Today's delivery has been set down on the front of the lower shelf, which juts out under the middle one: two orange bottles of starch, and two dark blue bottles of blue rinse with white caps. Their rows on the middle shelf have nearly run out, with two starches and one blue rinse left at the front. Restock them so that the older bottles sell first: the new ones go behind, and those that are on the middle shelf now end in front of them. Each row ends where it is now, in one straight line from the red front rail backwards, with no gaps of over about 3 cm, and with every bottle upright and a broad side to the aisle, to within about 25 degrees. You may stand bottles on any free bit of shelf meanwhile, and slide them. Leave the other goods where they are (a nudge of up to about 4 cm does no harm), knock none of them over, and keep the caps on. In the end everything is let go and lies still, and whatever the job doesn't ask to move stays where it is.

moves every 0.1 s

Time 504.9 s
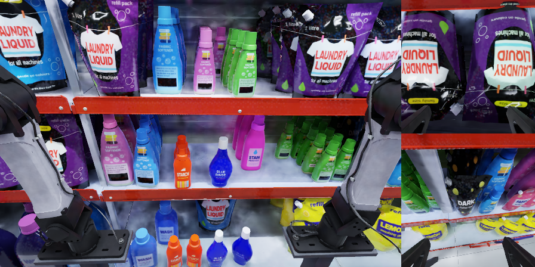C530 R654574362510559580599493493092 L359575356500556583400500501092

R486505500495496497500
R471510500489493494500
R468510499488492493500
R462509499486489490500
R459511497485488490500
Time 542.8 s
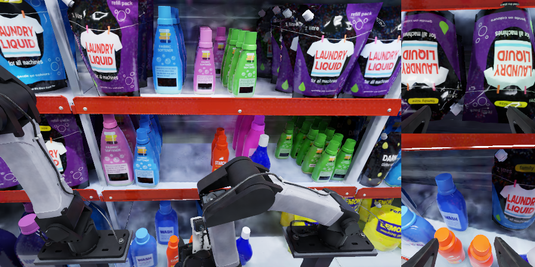C530 R494660357467529590594508532071 L359575356500556583400500501092

R517516500504501489500
R515513500505500490500
R515513500505500490500
R515513500505500489500
R516513500505500489500
R516513500505500489500
R515513500505500489500
R515513500505500489500
R515513500505500489500
R515512500505500490500
R515513500505500489500
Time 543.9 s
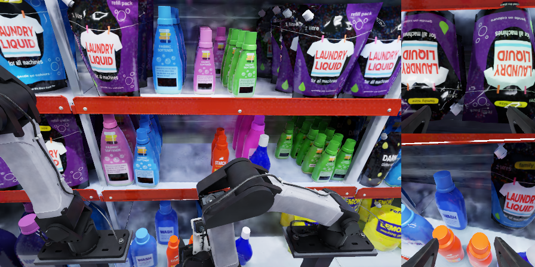C530 R494661357467530590594508532071 L359575356500556583400500501092

R515511500505500490500
R513509501505501491500
R513508501504501492500
R513508502504501492500
R514508502505500491500
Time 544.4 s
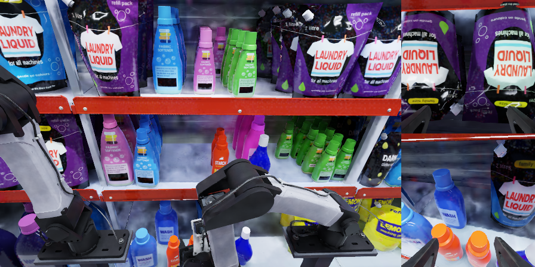C530 R494662357467530590594507532071 L359575356500556583400500501092

R513508502505500491500
R513508502505500491500
R514508502505500491500
R514508502505500491500
R514508502505500491500
R514508502505500491500
R514508502505500491500
R512506502505500492500
R509502502504501494500
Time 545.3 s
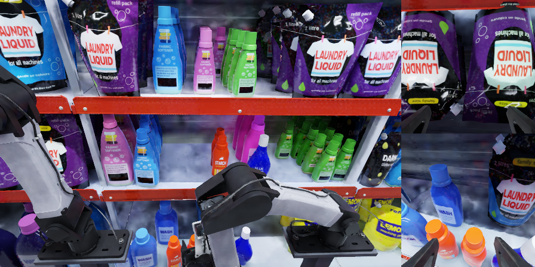C530 R496664357468531590594503533071 L359575356500556583400500501092

R506499502503501496500
R505498502503501497500
R503498502503501498500
R503498502503501498500
R503508512506506501500
R502518520509510503500
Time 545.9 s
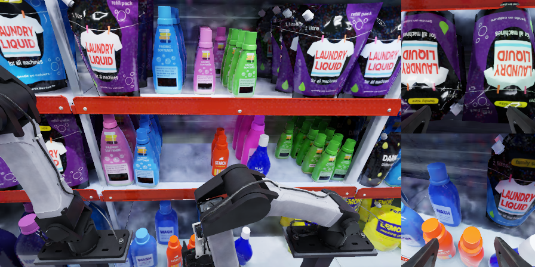C530 R497665357469530590595501532071 L359575356500556583400500501092

R502517520508510504500
R502515520507509503500
R500509517506508504500
R496511514505507505500
R499511513505506504500
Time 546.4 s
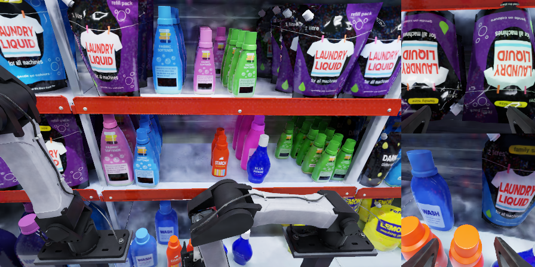C530 R497675362477523594597499524071 L359575356500556583400500501092

R500507511504505503500
R499505509504505503500
R497503508503504502500
R497503508503504502500
R501504509503504501500
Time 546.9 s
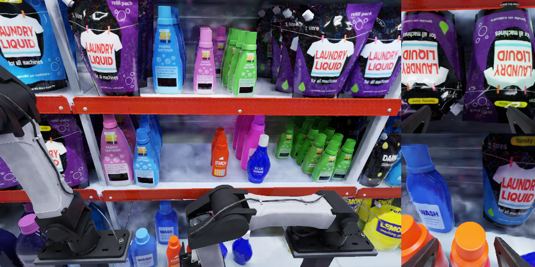C530 R496678364478521595598501522071 L359575356500556583400500501092

R502506509503504500500
R501505508503504500500
R500502507503503500500
R501499507503503500500
R503498506503503500500
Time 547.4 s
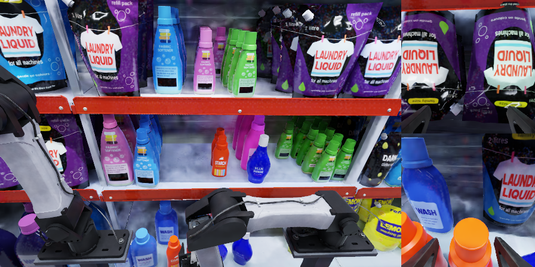C530 R495681365479521596598501521071 L359575356500556583400500501092

R503498506503503500500
R502497506502503500500
R502497506502503500500
R502497506502503500500
R502497506502503500500
R502497506502503500500
R502497506502503500500
R501497506502503500500
R501497505502503501500
R501497505502503501500
R502497505502503501500
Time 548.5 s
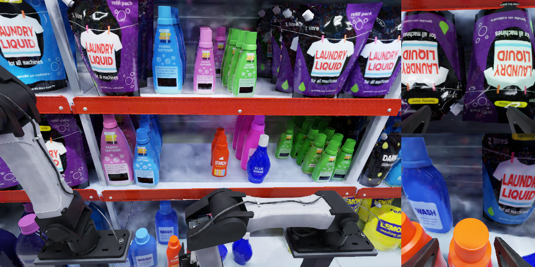C530 R495681365480520596598500521071 L359575356500556583400500501092

R502497506502503501500
R502497505502503501500
R502497505502503501500
R502497505502503501500
R502497505502503501500
R502497505502502501500
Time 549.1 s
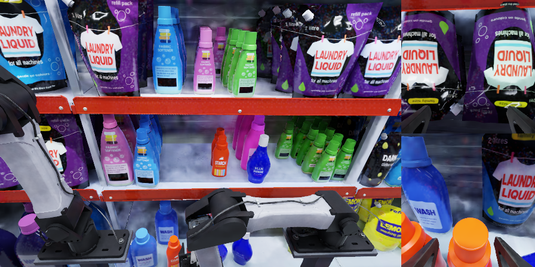C530 R495681365480520596598500520071 L359575356500556583400500501092

R502497505502502501500
R502497505502503501500
R503497506502503501500
R503497506502503501500
R502497505502502501500
R503496508503503501500
R504495510503504502500
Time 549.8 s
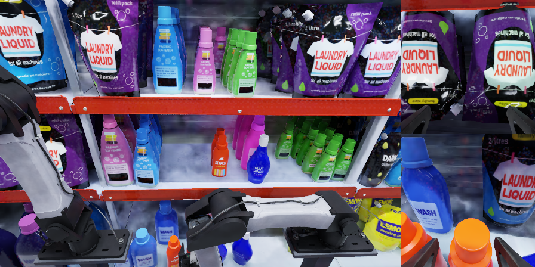C530 R495681365480520596598500520071 L359575356500556583400500501092

R505495511504505501500
R506495510504505501500
R505496508503504500500
R504497507503503501500
R504497506502503501460
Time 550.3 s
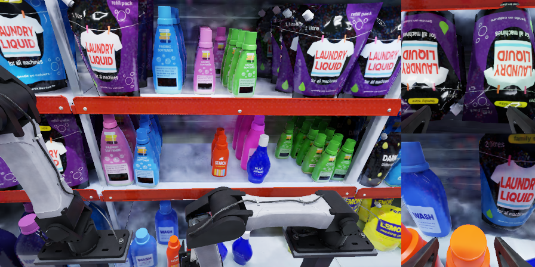C530 R496680366482519597598501519061 L359575356500556583400500501092

R504498506502503500460
R504498506502503500460
R503498505502503501460
R503498506502503501460
R503498506502503501460
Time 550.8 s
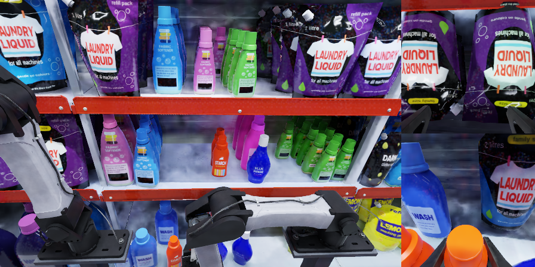C530 R496680366482518597598501518042 L359575356500556583400500501092

R500490499501500502490
R497483492500498503490
R495477486500496503490
R489470482499495505490
R480461478498494507490
R475454477498494509490
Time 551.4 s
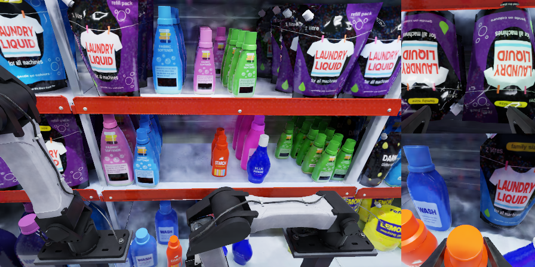C530 R497676361476520595597498525042 L359575356500556583400500501092

R475447478498494508490
R479444480499494507490
R482438485500495504490
R484433490501495502490
R485429498502497502490
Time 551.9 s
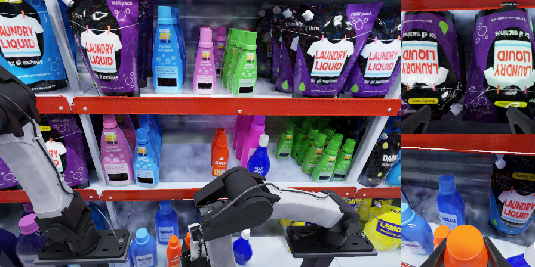C530 R493658355468520592594500533042 L359575356500556583400500501092

R484427502502498503490
R486426507502500504490
R489425509503500504490
R492422514503501504490
R495418516504502504490
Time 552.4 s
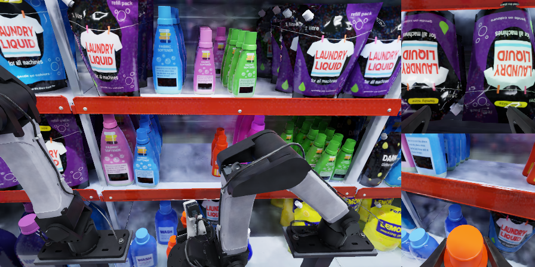C530 R491634357466518592594497535042 L359575356500556583400500501092

R496415517504503504490
R497413517505503505490
R501414518506503505490
R505416519506504504490
R505418520506505504490
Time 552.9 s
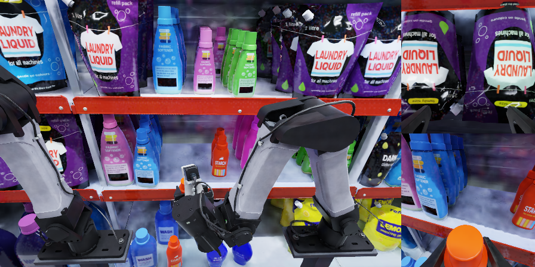C530 R490606362467512594594496534042 L359575356500556583400500501092

R504418520506505506490
R504427519505505506490
R503435517505504506490
R502450512503503507490
R500461508502502508490
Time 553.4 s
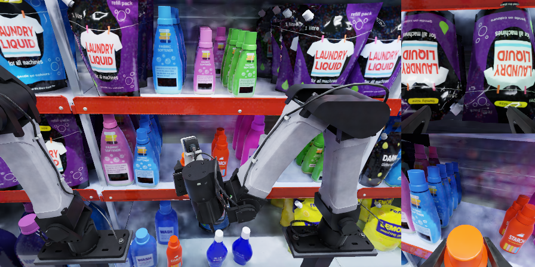C530 R491590367470507595595491530042 L359575356500556583400500501092

R499468505500502510490
R499470505500502511490
R498471505499502512490
R498471505499502512490
R498471505499501512490
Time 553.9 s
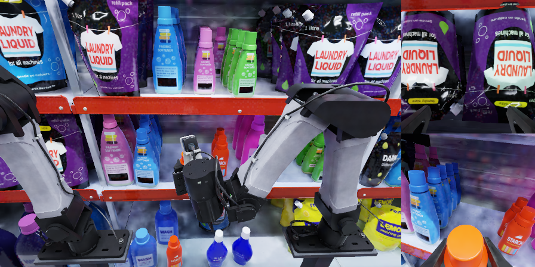C530 R491589367470507595595489530042 L359575356500556583400500501092

R499471505499501512490
R499472505499501512490
R499472505499501512490
R499472505499501512490
R499472505499501512490
R499472505499501512490
R498474504499501511490
R497482502500501509490
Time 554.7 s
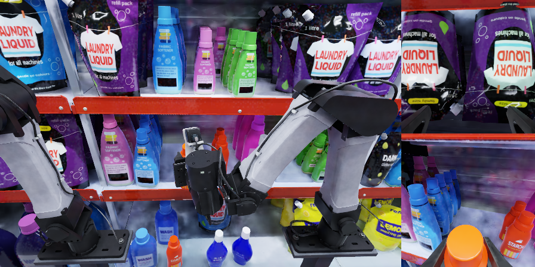C530 R491583368471505596596497529042 L359575356500556583400500501092

R498492500500500504490
hold
hold
hold
R495510512501502499490
R491519525502503498490
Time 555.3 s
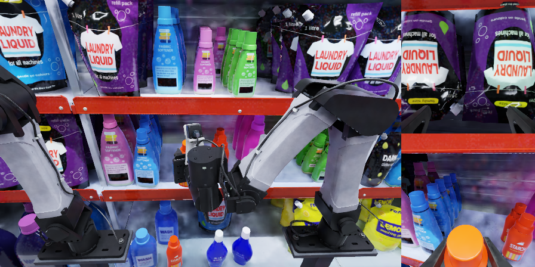C530 R491582370473504596596500527042 L359575356500556583400500501092

R487526538504504498490
R484531542504503498490
R483530540504500500490
R482527538503497502490
R483524540502495501490
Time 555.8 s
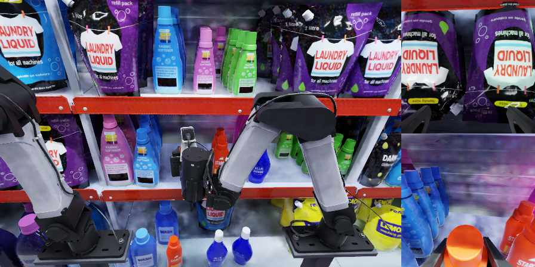C530 R489592387484501599599496516042 L359575356500556583400500501092

R483521544500494499490
R483513547499494499490
R483509547498493500490
R482513542496492498490
R483519538493491497490
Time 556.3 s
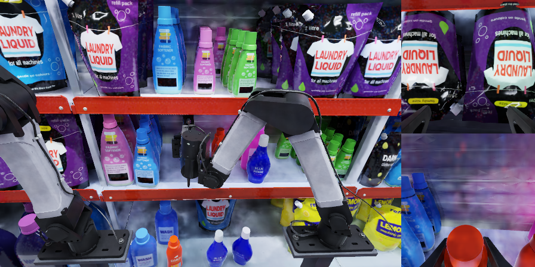C530 R488591408488500599599499512042 L359575356500556583400500501092

R483523522493491496490
R484524508494491496490
R485523498496492497490
R486519496497493499490
R488518496497494499490
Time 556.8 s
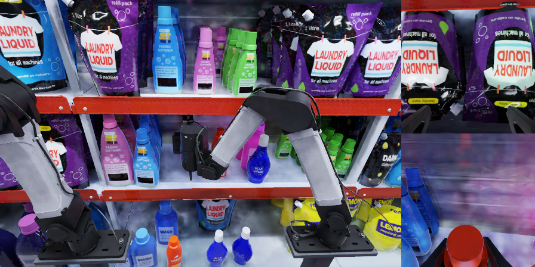C530 R488593415485503599599497515042 L359575356500556583400500501092

R488517496497494499490
R489517496497494499490
R489516496498495500490
R489516496498495500490
R490516496498495500490
R490516496498495500490
R490516496498495500490
R490516496498495500490
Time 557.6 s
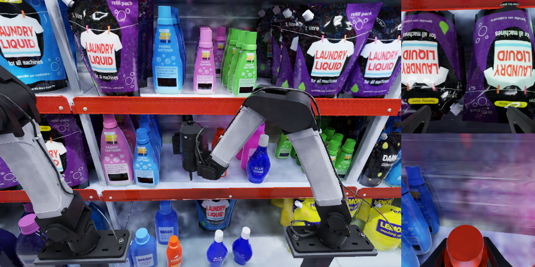C530 R487593415484504599599497516042 L359575356500556583400500501092

R490516496498495500490
R491513497498496500490
R493507497499497501490
R495501497
R497500498
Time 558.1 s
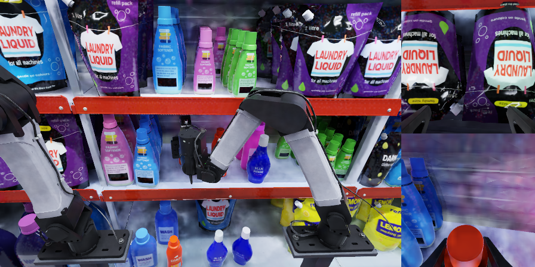C530 R486597414481506598598496519042 L359575356500556583400500501092

R497500499
R498499499
R498500499
R498499499
R498500499
R498499499
R498500499
R497501508498499501490
R496503517496499502490
R496505521495498501490
R499508522494499501490
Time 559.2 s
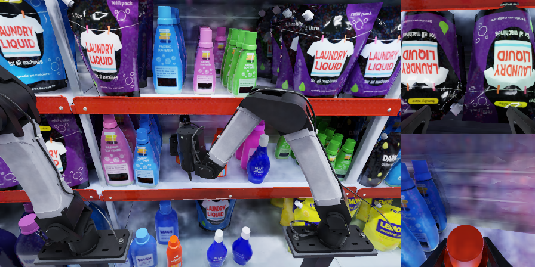C530 R483597417479508597598500521042 L359575356500556583400500501092

R501510516495500499490
R500509508497500499490
R499507503
R500504502
R501502503499500500533
